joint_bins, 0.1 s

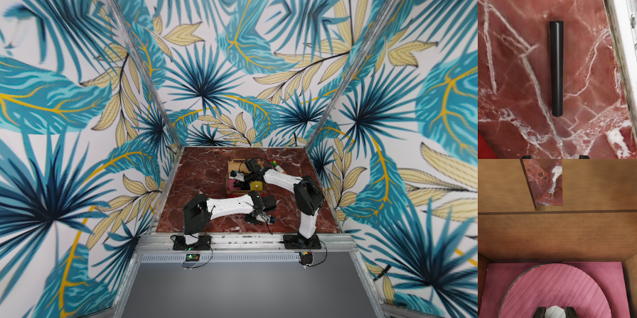R joints 39 111 78 -22 -36 -38, 303 72 115, -2 75 -66, 100 -1 -5, 13. L joints -72 104 81 -64 -4 38, 115 -25 96, 7 -2 -100, -94 35 -7, 30. Camera -105 62 890, 63 -2 -78, -1 -100 2

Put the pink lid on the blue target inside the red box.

128 129 127 130 128 128 20 128 128 128 128 128 128 83
